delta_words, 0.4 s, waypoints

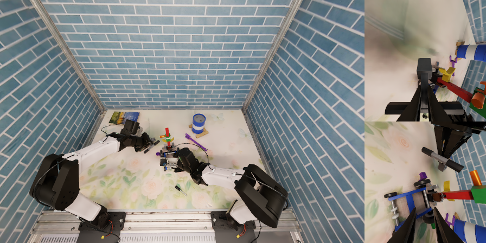R -50 719 336, -59 58 57, 12 -63 77, 34. L -178 707 417, 47 80 38, 75 -59 31, 12. Camera 801, 1 77 64, 100 -1 0

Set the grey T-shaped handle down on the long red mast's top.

R left 24 up 32 away 2 tipaway 11 cw 11 tipleft 17 open 2 L right 46 up 41 near 54 tipnear 13 cw 2 tipright 11 close 12
